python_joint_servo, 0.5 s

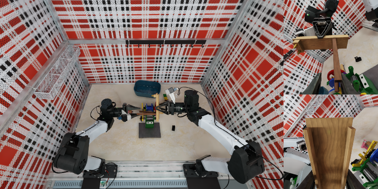R joints 21 74 54 0 -59 26, 278 -45 295, 15 98 -16, 70 -22 -68, 44. L joints -13 80 38 41 73 50, 269 71 263, 5 -100 2, -66 -4 -75, 31. Camera -125 52 895, 64 0 -77, -1 -100 0
right.servo_j([0.359, 1.288, 0.939, 0.006, -1.028, 0.452])
right.gripper.move(0.044)
left.servo_j([-0.234, 1.405, 0.657, 0.724, 1.282, 0.875])
left.gripper.move(0.031)

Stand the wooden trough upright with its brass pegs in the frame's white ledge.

right.servo_j([0.359, 1.288, 0.939, 0.004, -1.028, 0.452])
right.gripper.move(0.032)
left.servo_j([-0.190, 1.395, 0.625, 0.700, 1.344, 0.886])
left.gripper.move(0.032)
